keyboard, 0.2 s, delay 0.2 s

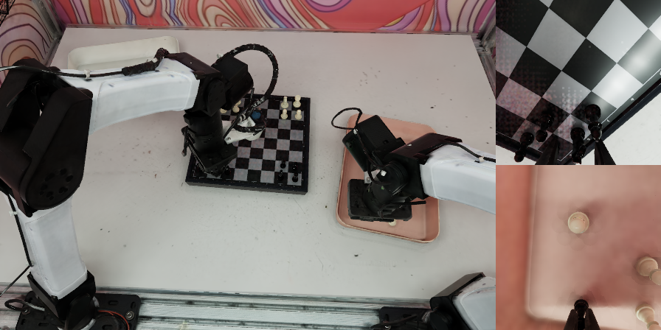R 214 678 318, 1 98 18, 100 1 -8, 7. L -77 660 412, 2 100 2, 52 0 -85, 26. Camera 708, -1 85 53, 100 1 0

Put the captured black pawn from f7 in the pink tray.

R> x7 L> x1
